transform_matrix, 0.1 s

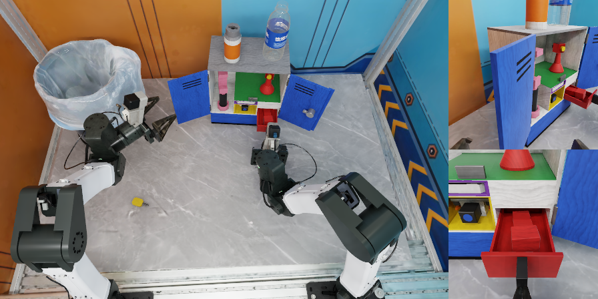R 443 -140 90, 96 -11 -25, -11 -99 0, 0. L 481 160 209, 63 -78 0, -78 -63 0, 76. Camera 2 18 860, 47 -3 -88, -5 -100 0
right matrix: 0.253 -0.115 0.961 0.443 -0.033 -0.993 -0.110 -0.140 0.967 -0.004 -0.255 0.090; gripper: 0.000
left matrix: 0.001 -0.780 0.626 0.481 0.001 -0.626 -0.780 0.160 1.000 0.002 0.000 0.209; gripper: 0.076

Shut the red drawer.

right matrix: 0.252 -0.117 0.961 0.451 -0.033 -0.993 -0.113 -0.141 0.967 -0.003 -0.254 0.090
left matrix: 0.001 -0.779 0.627 0.481 0.000 -0.627 -0.779 0.160 1.000 0.001 0.000 0.209
